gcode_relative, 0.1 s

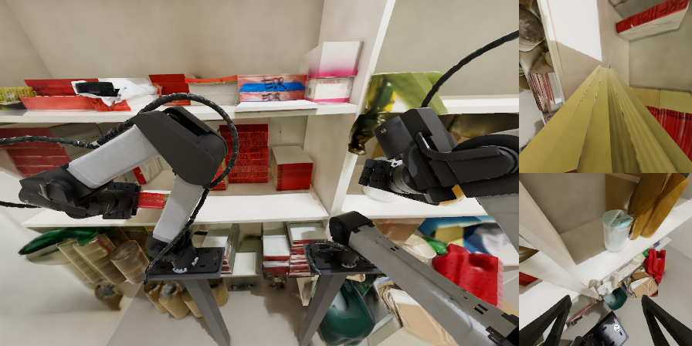R 66 -328 227, 69 -49 -54, -58 -81 -1, 93. L 140 413 134, 79 19 -58, 60 -8 80, 47. Camera -242 12 443, 86 -1 -50, -2 -100 -2

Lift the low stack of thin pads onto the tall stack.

T1 G91 G1 X0.5 Y0.5 Z0.2 A0.1 B0.1 C0.3 S93.2
T2 G91 G1 X0.3 Y-7.2 Z2.1 A0.5 B2.3 C0.3 S4.9
